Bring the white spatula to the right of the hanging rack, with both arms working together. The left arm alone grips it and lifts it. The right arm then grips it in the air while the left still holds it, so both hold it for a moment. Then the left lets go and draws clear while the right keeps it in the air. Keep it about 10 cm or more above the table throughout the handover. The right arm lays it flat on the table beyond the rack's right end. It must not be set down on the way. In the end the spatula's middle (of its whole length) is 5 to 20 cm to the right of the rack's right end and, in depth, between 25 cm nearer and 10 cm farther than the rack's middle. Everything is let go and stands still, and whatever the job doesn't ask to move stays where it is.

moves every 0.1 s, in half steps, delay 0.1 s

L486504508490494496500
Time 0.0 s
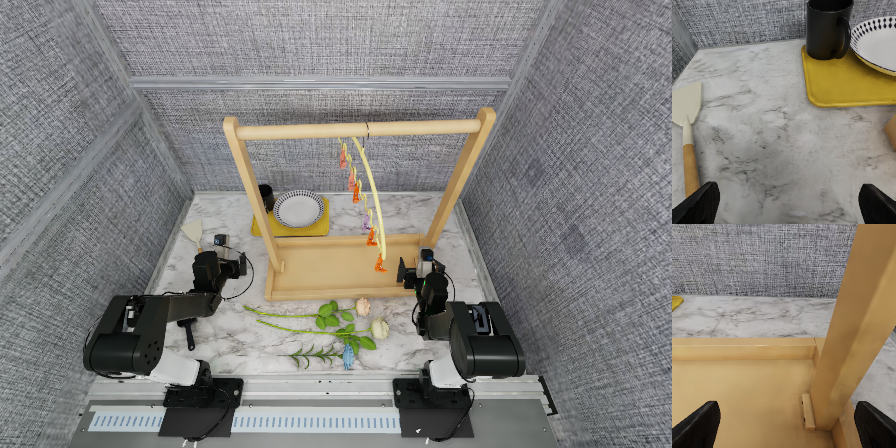C551 R565699374501524597600497500092 L409700383494542591599512502093

L473508518479490491500
L456508529464482487500
L442514533454476483500
L439530521439474480495
L440548508431474475495
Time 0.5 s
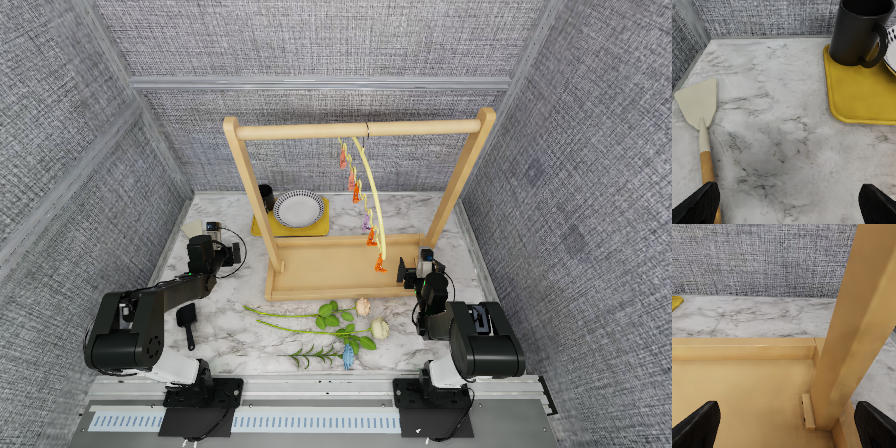C551 R565699374501524597600497500092 L401697391487552584599508511092

L444556495426474473489
L445556488424474473492
L449552482423474472488
L450548480425472471492
L451544475427472470488
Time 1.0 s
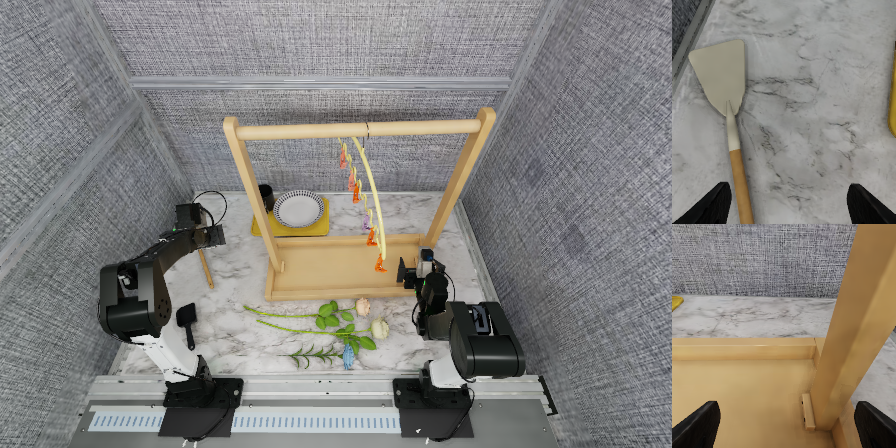C551 R565699374501524597600497500092 L386700400483580558596501527076

L453542470427472472492
L460540462430474473488
L469538457435476473491
L482534447442480476488
L491530443450484480492
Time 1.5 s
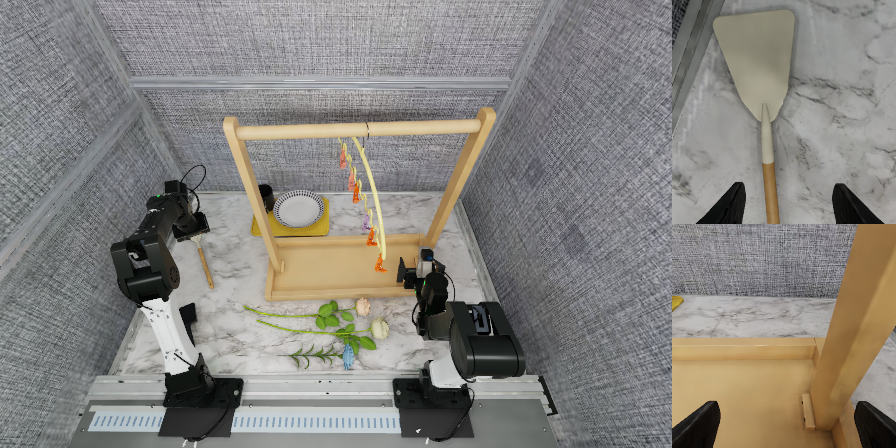C551 R565699374501524597600497500092 L373704405487595528590500543057

L503524445461490484495
L511518454471494488500
L512514462479496491500
L512512471484496494500
L509510479487498495500
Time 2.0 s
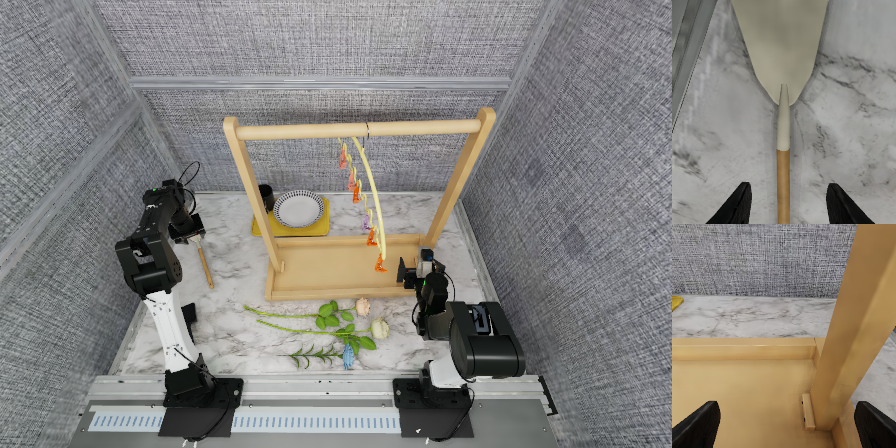C551 R565699374501524597600497500092 L372707401491599513588502547051

L507510482489498494500
L505510485491498495500
L504508490494500496500
L501506493
hold
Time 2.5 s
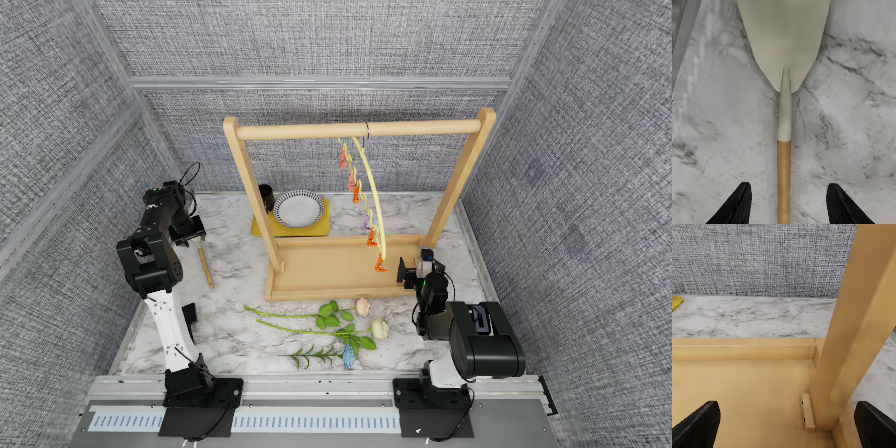C551 R565699374501524597600497500092 L373708399493599509588502548051

hold
hold
L498522496
L499542492
L501556491
L499548498
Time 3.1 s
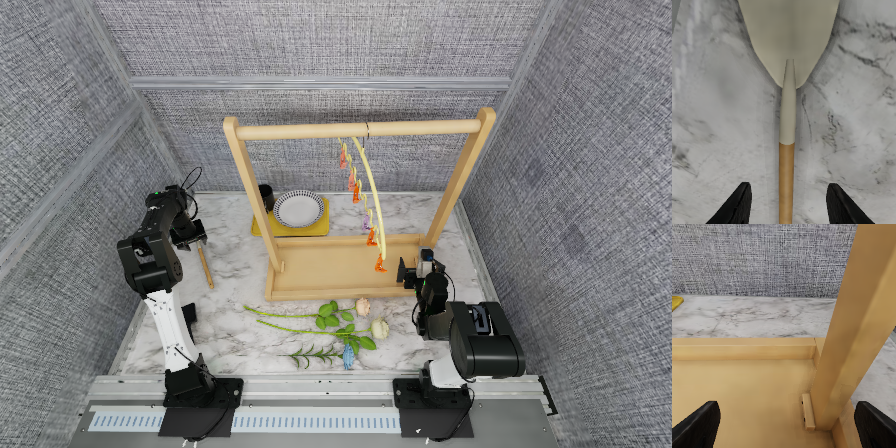C551 R565699374501524597600497500092 L373713396495600505588502548051

L496530510510502504500
L494522516510502504500
L494512516510502504490
L495508515510502502490
L497506508505502502484
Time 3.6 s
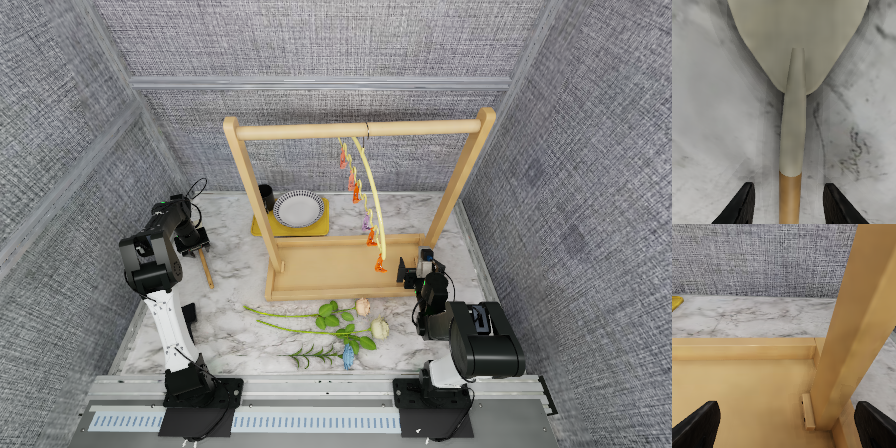C551 R565699374501524597600497500092 L373721396494600506588502548044

L498502505505502502489
L497500503503502503494
hold
hold
hold
hold
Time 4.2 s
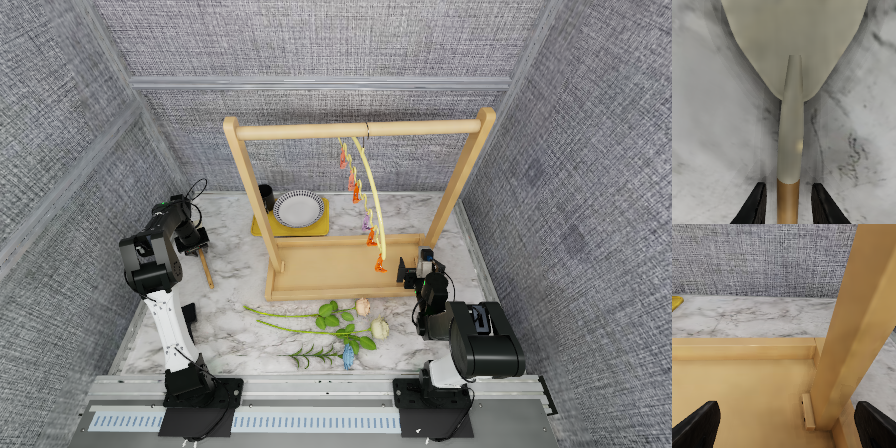C551 R565699374501524597600497500092 L373721396494600507588501548031

hold
hold
hold
hold
L500502500500500500470
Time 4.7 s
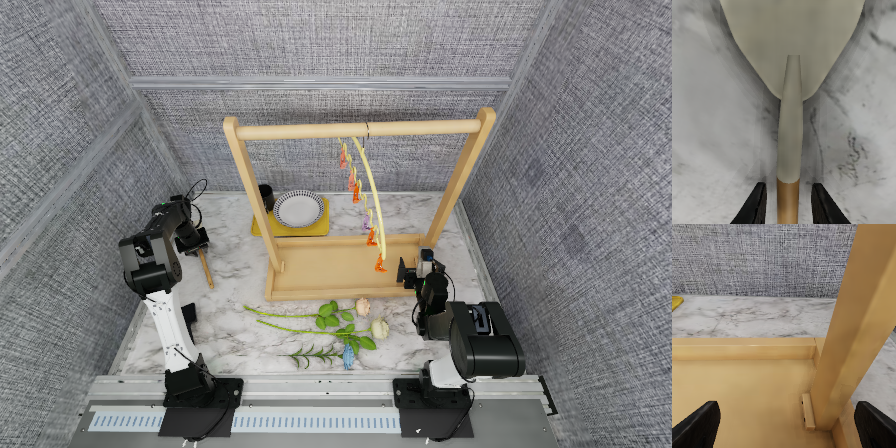C551 R565699374501524597600497500092 L373721396494600508588501548031

L500502500500500500470
L502502499500500500488
L502502499499500498488
L502502499499500498488
hold
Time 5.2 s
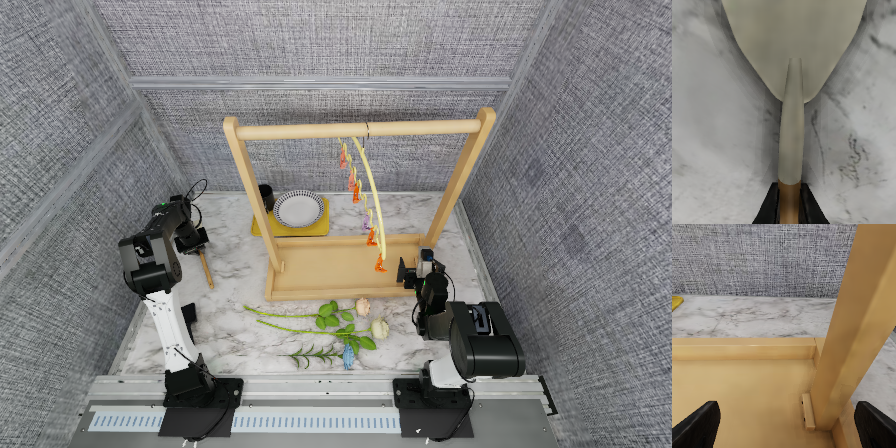C551 R565699374501524597600497500092 L373721397494599508588502548013

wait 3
R496492484502500504500 L508468499502496499490
R491482467500500506500 L514436498505494496490
R472466453504500520500 L545396494517484489490
R455452449505500533500 L573356487530474483490
R446460453501502545500 L600336475543466478490
R448476454496504552500 L622334475550464475490
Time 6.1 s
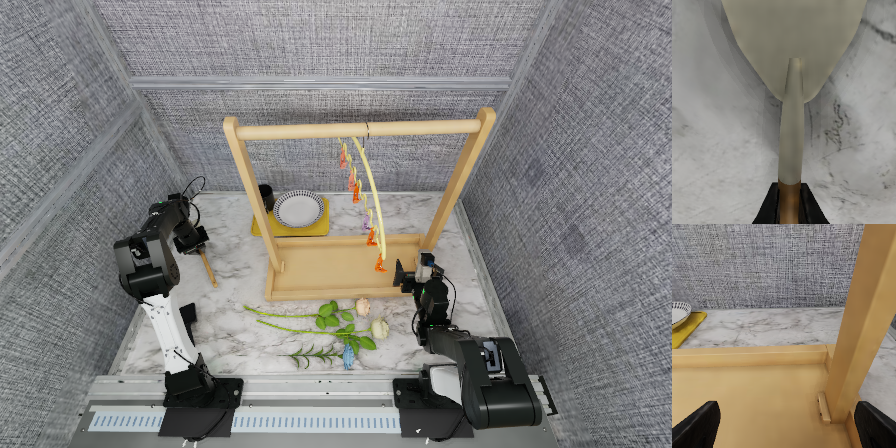C551 R558690367495517598600506504092 L378713393498599511584496554013

R449494456491506556500 L633362470554462473490
R452504457487508557500 L634388468553462471490
R451504460487510557500 L632408458555462470490
R451502462489512557500 L627410457558462473490
R451500462492514558500 L621414458565460473490
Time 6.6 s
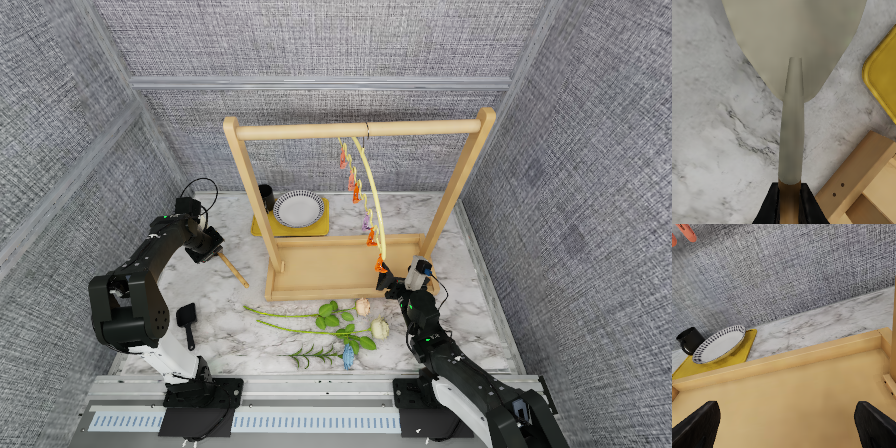C551 R542684359485514598592538509092 L404695377507593535571470564013

R451496462494516557500 L615414463569460473490
R454490463494518559488 L601426471573458472490
R457484464497520560488 L589434480572456470490
R463480468498522562485 L579440491572454465490
R464470472500522563491 L574438500573452463490
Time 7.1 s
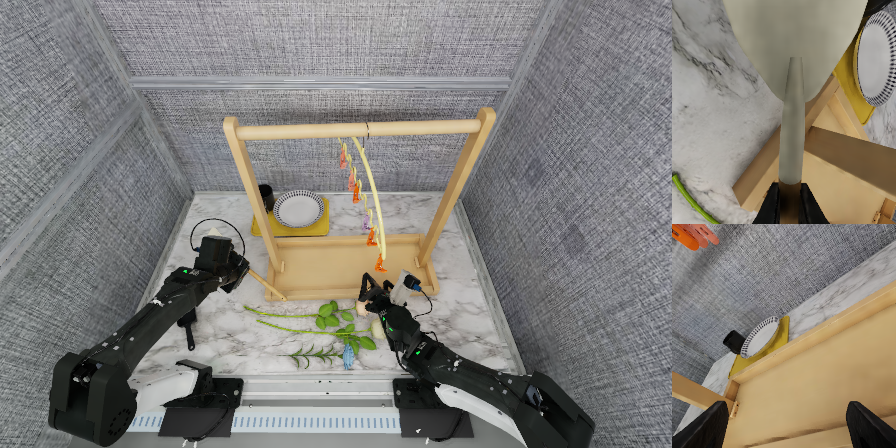C551 R526686349479514597575566507079 L430691360512577563556442559013

R468456481503522568487 L576434505576450459490
R468448485503520570491 L581430507578450454490
R470448491504518572487 L586422507579450451490
R466454492502516571491 L587416505578450448490
R466464497499514570489 L587410505574454445490
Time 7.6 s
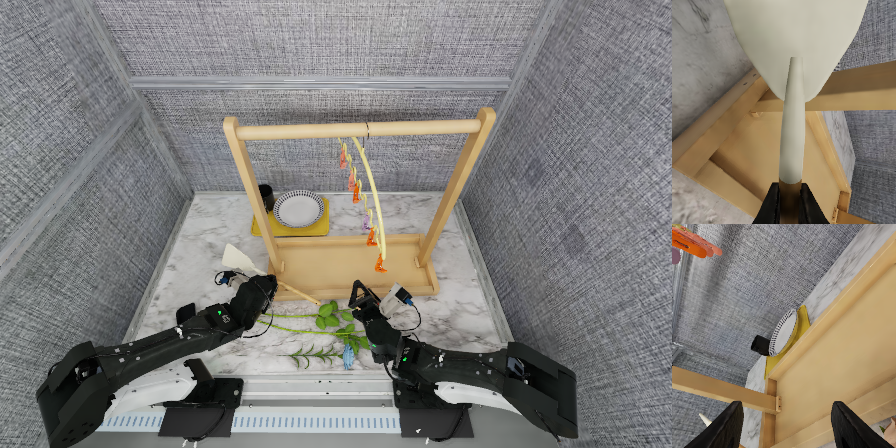C551 R516684343480511597547588500057 L453693352511547588539417540013

R463470500499512570493 L583408502571456442490
R466480506499510565500 L571414505563460443490
R466488508500508561500 L566420507555464444490
R471488508500506556500 L553418512545468447490
R473488509502506551500 L547420515538474451490
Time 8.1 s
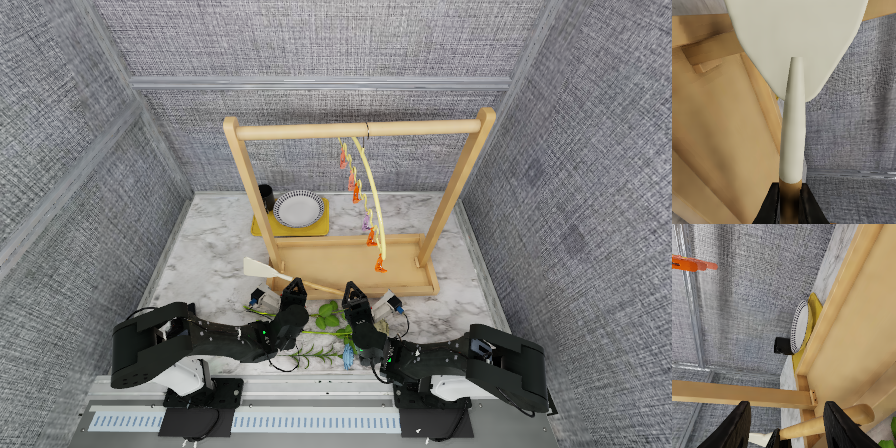C551 R509685343481509598521598496051 L470693351504520598523404519013

R482480508503504538500 L524430510527480461490
R489478505503504527500 L509444505518486471490
R493474503504504520500 L501452502513490479490
R494478502504504514500 L503460501508494484490
R494480502502504510500 L504466500508496488490
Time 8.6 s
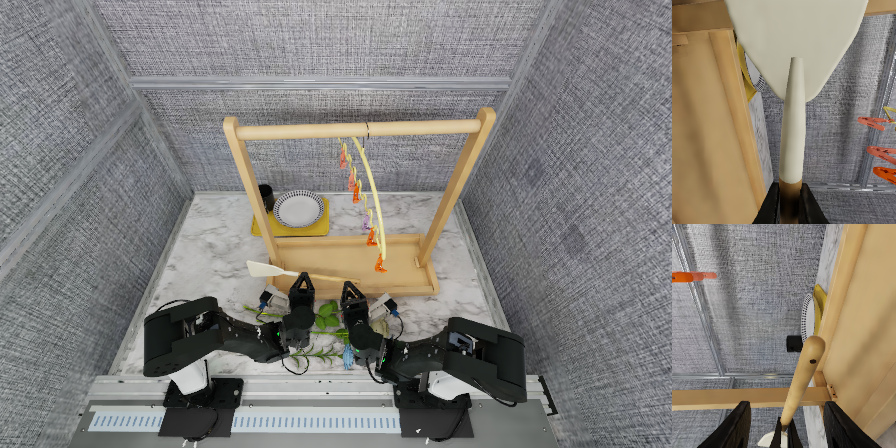C551 R507685343481506598505600495051 L474688353498509600508401509013

R494484502502502506500 L506468500506496489490
R496488502 L506472500504498490490
L504480500503498492490
L500488500
L499490498
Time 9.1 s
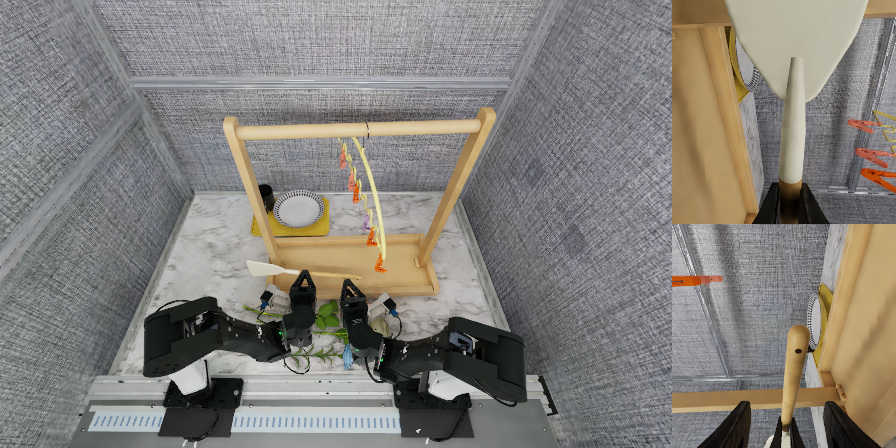C551 R506683344482504598502600496051 L475685353497507600504400507013

L500492500
L502494499
hold
hold
hold
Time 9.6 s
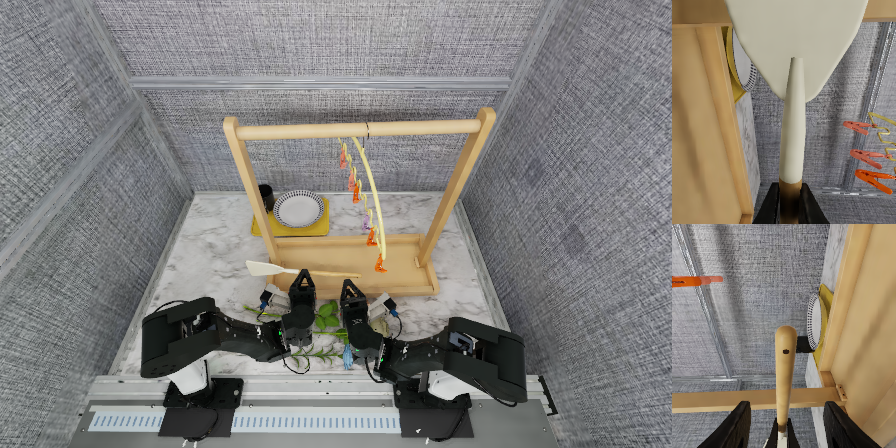C551 R506683344482504598502600496051 L475684353496506600502400506013

hold
hold
hold
R491500521499500503500
R483498542500500506500
R478500551500500506500
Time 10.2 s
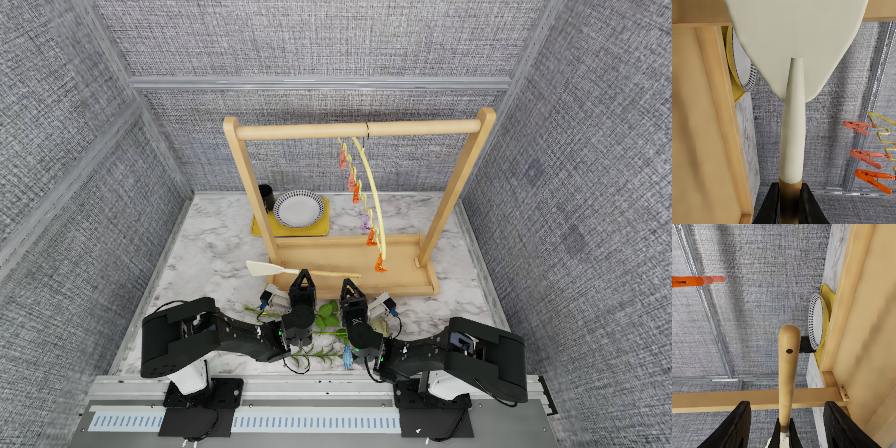C551 R506682345482503598501600497051 L475684353496506600502400506013

R476506547499496507500
R479504533499494507490
R481502527501494508490
R485506517500494506484
R491508510500494504489
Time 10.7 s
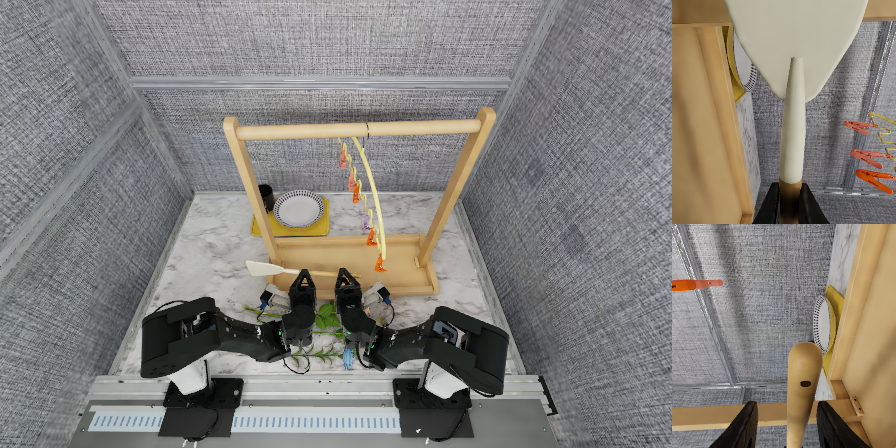C551 R503682353484503599498600497036 L475684353496506600502400506013

R493504505500496504494
R495504504
R497506503
R497506503
R499506503
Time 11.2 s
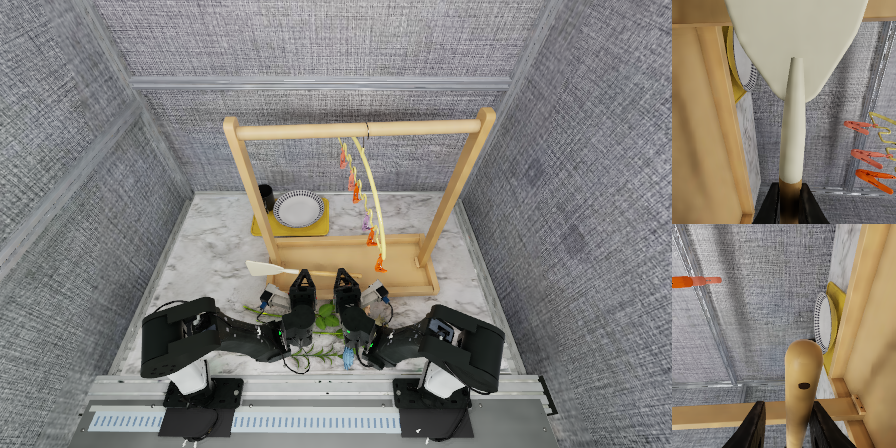C551 R502682353482502598497600497031 L475684353496506600502400506013

R499504503
hold
hold
hold
hold
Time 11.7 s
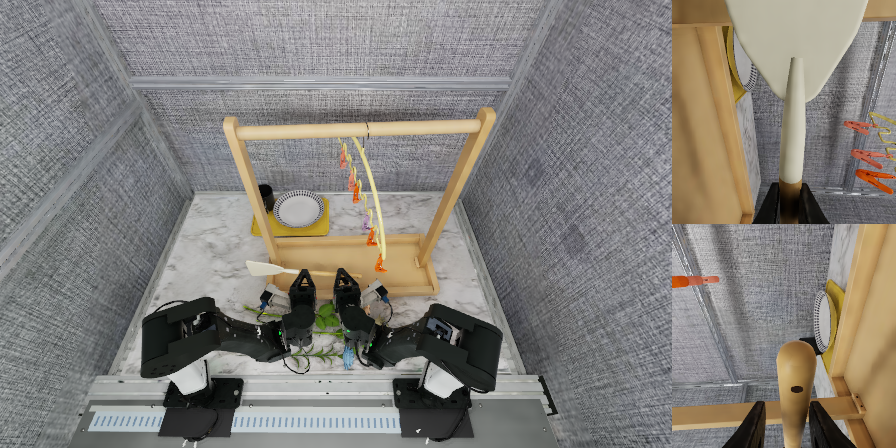C551 R502683354482502598496600497031 L475684353496506600502400506013

R502502499499500498469
R502502499499500498469
R502498499500500500486 L500504500
R500496500501500502486
R502496499501500502486
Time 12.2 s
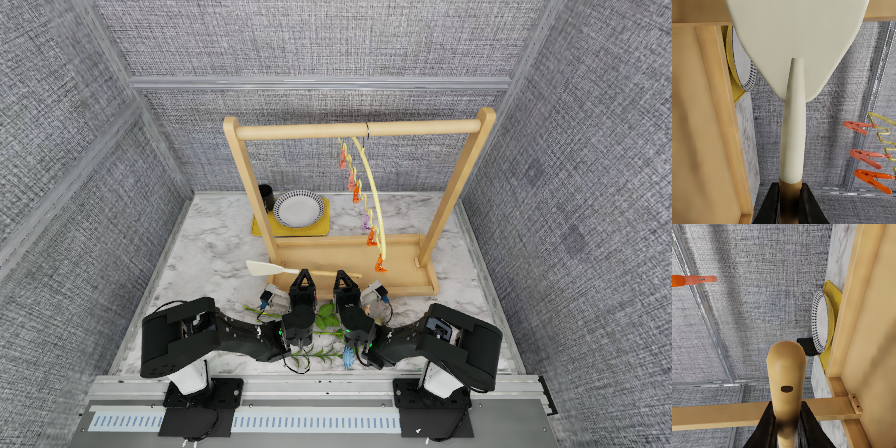C551 R502683354482503598498600496014 L475684353496506600502400506013

R502496499
R500496500
R500496500
R500496500
R500496500
hold
R500496500
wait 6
L498502501500500500528
L498502501500500500528
L498502501500500500522
hold
hold
R502504499
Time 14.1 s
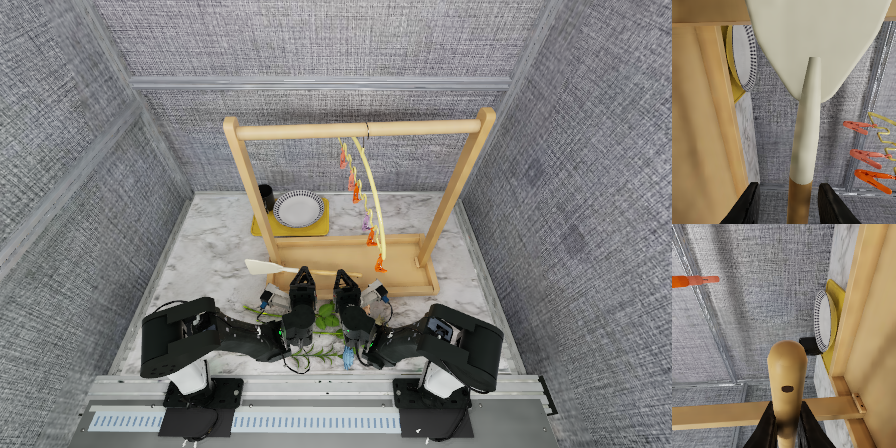C551 R502682354481502598496600497014 L475684353496506600502400506040

R502504499 L488500477500508500511
R502504499 L478498453501514497511
R502504499 L464492430502522495506
L464478424504528488500
L467476431504524488500
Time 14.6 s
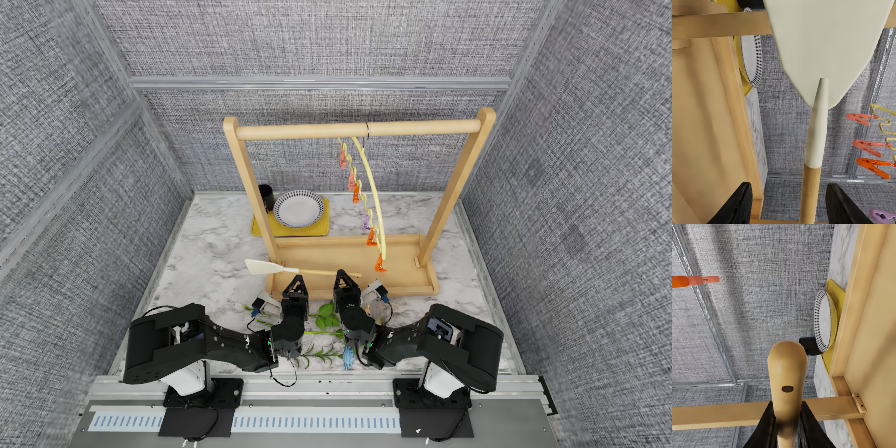C551 R502682354481502598496600497014 L470686345504507600505400507050

L475480441504518490500
L492486464503510492500
L496492484
L497492497
L497492497
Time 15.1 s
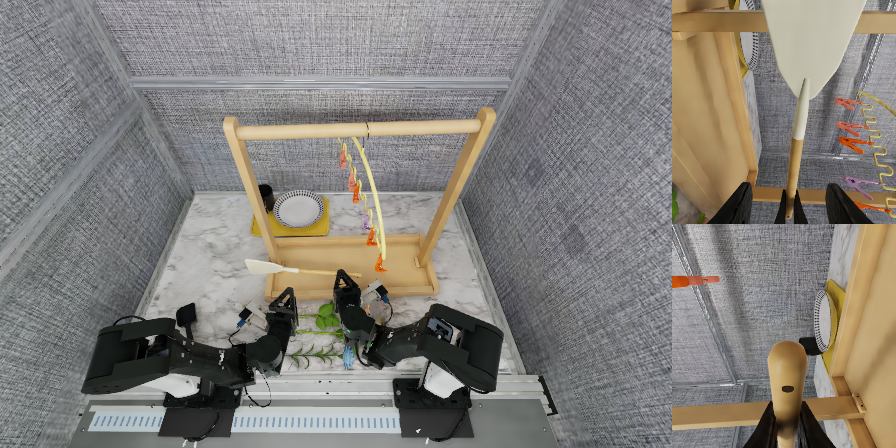C551 R502682354481502598496600497014 L466684336515505599500400505050

L497494497
L497494499
L496494500
L496494500
L497496499
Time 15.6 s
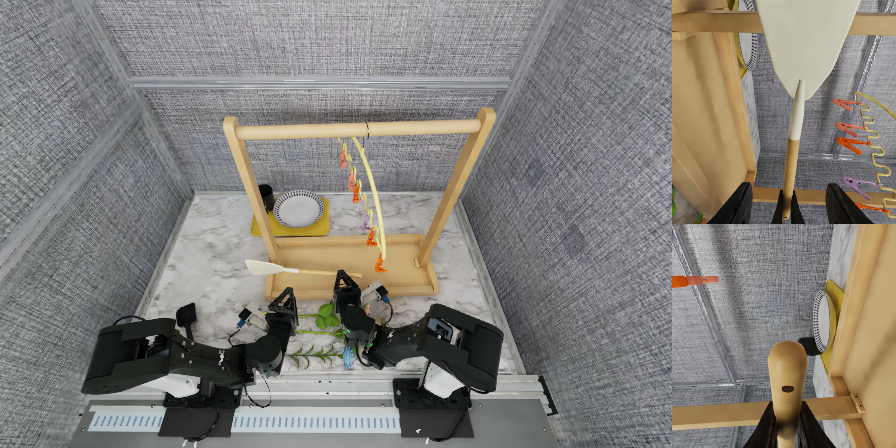C551 R502683353481503598497600497014 L466684336515505599499400505050

hold
hold
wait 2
R534502508495494498490
R566502513490488496490
R595508521484482494490
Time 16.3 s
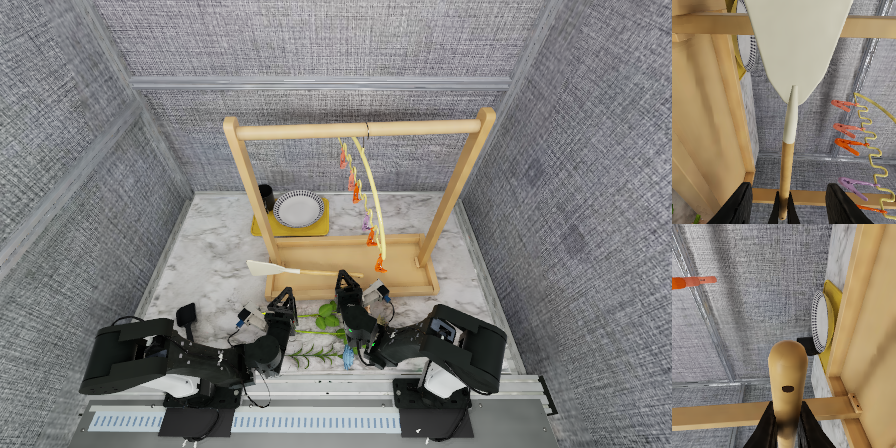C551 R505683354481504598497600495014 L466683336514504599499400504050

R594516521479474491490
R577534518473466487490
R561546511467460483490
R551546502461454479490
R549540497458452478490
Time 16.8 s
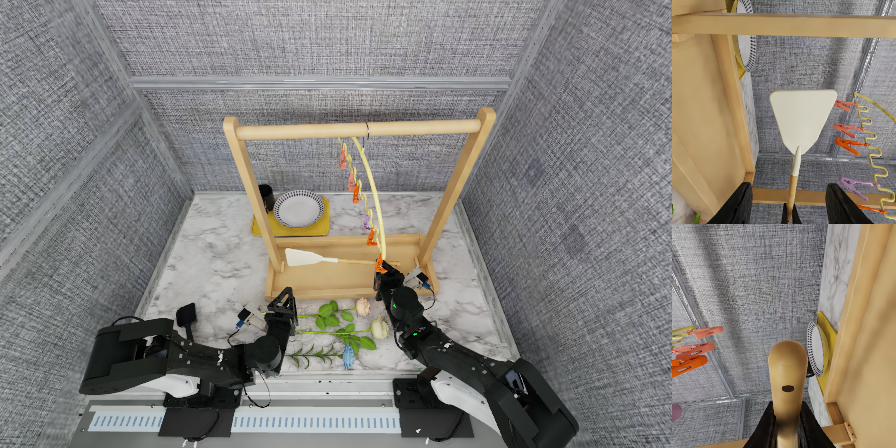C551 R532681361479512597497599487014 L466683336514504599499400504050

R548520491458452477490
R545496488458450478490
R542488482458450477490
R542490476458450477490
R539498473455450475490
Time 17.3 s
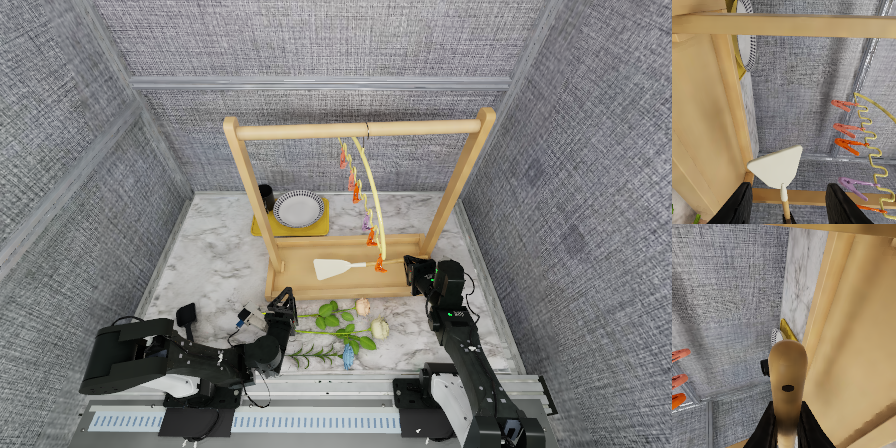C551 R552680363470538587512592464014 L466683336514504599499400504050

R540500472454450478490
R542498476456446477490
R548496480456444477490
R552502485456440477490
R556506488456438477490
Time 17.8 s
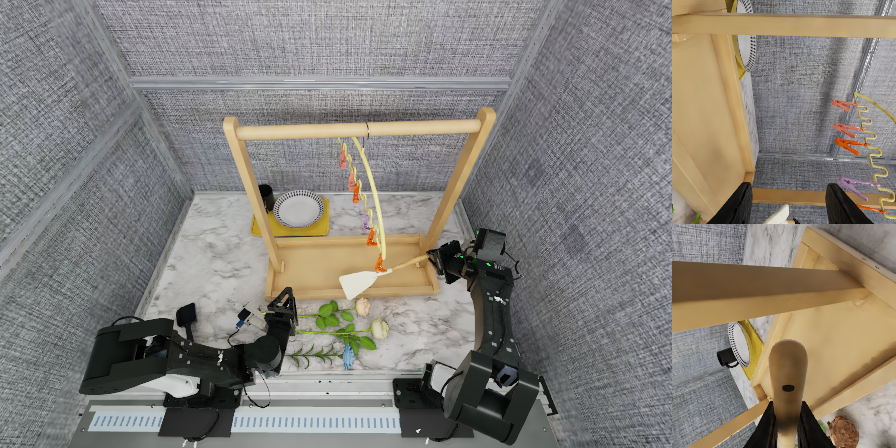C551 R568677364463566566535575444014 L466683336514504599499400504050

R557518491458436477490
R560528492457436475490
R559546490458436472490
R561556490457438470490
R556568488456440468490
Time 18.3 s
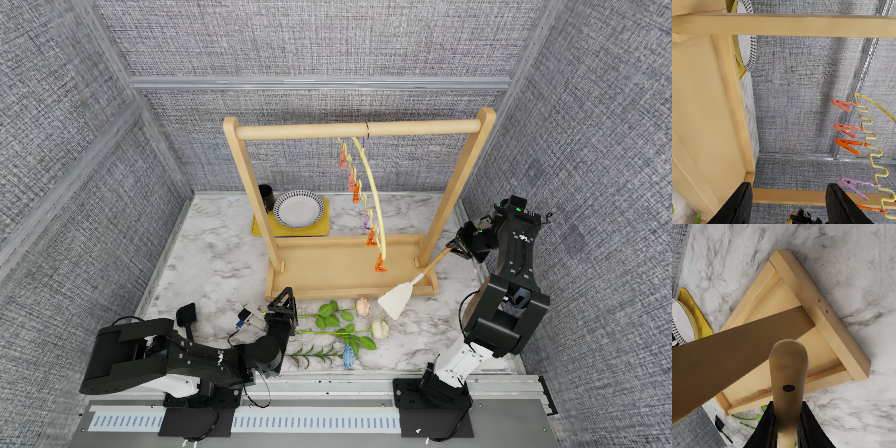C551 R585680370461585536566553447014 L466683336514504599499400504050

R554572488457440466490
R546580485457440466490
R541584485457440466490
R534590483458438468490
R533596482458438468490
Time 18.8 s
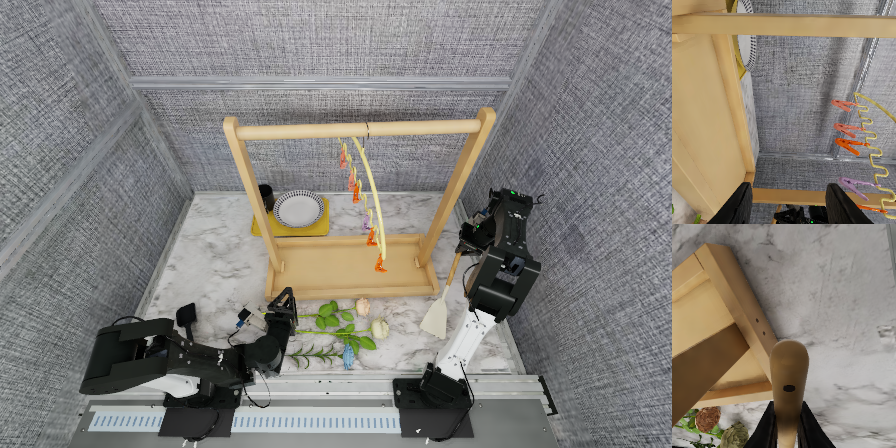C551 R597694373475597507590525463014 L466683336514504599499400504050

R529600481462442471490
R528602484463446474490
R522596486472456479490
R515592483475464487490
R507578480479474491490
